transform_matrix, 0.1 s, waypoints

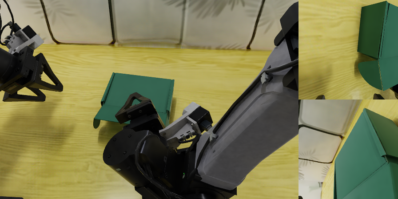R 194 5 86, 96 19 -23, -14 -40 -91, 90. L 226 206 110, 19 -57 -80, -1 -82 58, 52. Camera -148 -21 514, 67 3 -75, 5 -100 0
right matrix: 0.260 -0.140 0.955 0.194 -0.898 -0.399 0.186 0.005 0.355 -0.906 -0.230 0.086; gripper: 0.090
left matrix: 0.981 -0.014 0.193 0.226 0.100 -0.817 -0.568 0.206 0.166 0.577 -0.800 0.110; gripper: 0.052

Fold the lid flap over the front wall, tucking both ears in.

right matrix: 0.268 -0.138 0.953 0.194 -0.897 -0.397 0.195 0.004 0.352 -0.907 -0.230 0.087
left matrix: 0.981 -0.015 0.193 0.226 0.100 -0.817 -0.568 0.206 0.166 0.577 -0.800 0.110; gripper: 0.053
